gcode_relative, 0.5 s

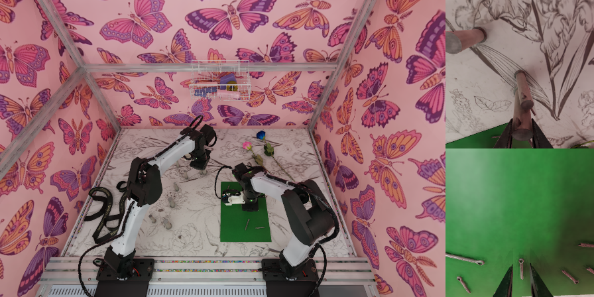R 238 -168 28, 0 -1 -100, 100 -5 0, 18. L 416 36 77, 10 -7 -99, 93 -35 12, 19. Camera -126 -62 882, 63 1 -78, 0 -100 -1

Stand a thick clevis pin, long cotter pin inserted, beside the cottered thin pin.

T1 G91 G1 X0.0 Y0.0 Z0.0 A0.0 B0.0 C0.0 S18.5
T2 G91 G1 X0.1 Y0.2 Z-0.7 A-0.1 B-0.1 C0.0 S0.0
